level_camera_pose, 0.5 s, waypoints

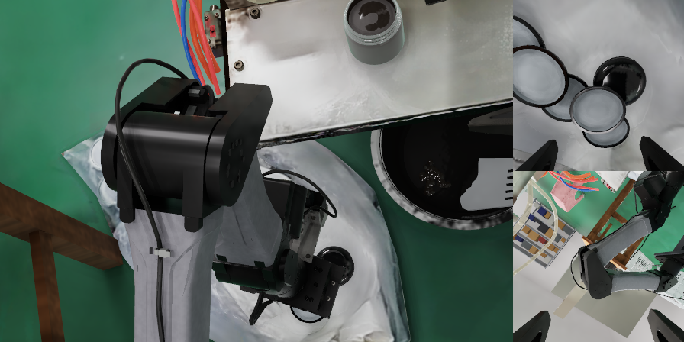R 34 460 225, -92 39 1, 25 60 -76, 92. L -179 948 153, 3 100 6, 94 -1 -34, 79. Camera 1013, -24 92 31, 97 25 0
R508615306408539501525560424092 L455737288503600506594499466079

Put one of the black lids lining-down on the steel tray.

R508615306408540501525560424092 L456744292504599510595500470078
